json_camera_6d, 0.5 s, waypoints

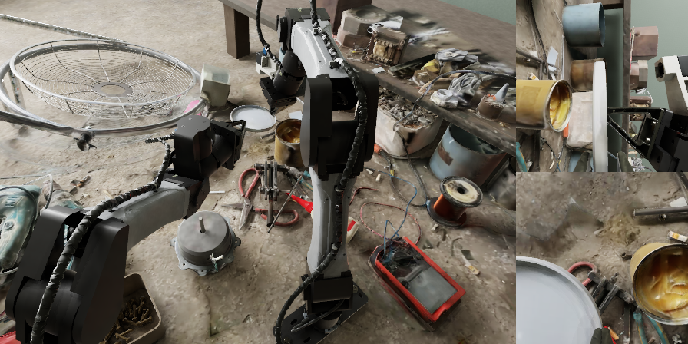R 37 -149 802, -27 47 84, 86 -27 43, 1. L -38 -100 745, 46 -55 70, 11 -75 -66, 20. Camera 702, 0 -67 -74
{"right": {"position": [0.037, -0.149, 0.802], "rotation": [-0.429, -0.839, 0.336, 0.863, -0.269, 0.428], "gripper": 0.001}, "left": {"position": [-0.038, -0.100, 0.745], "rotation": [-0.883, -0.379, 0.277, 0.114, -0.746, -0.657], "gripper": 0.020}}

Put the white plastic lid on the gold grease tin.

{"right": {"position": [0.037, -0.150, 0.802], "rotation": [-0.428, -0.840, 0.334, 0.862, -0.269, 0.429], "gripper": 0.000}, "left": {"position": [-0.035, -0.098, 0.746], "rotation": [-0.888, -0.373, 0.270, 0.113, -0.746, -0.657], "gripper": 0.000}}
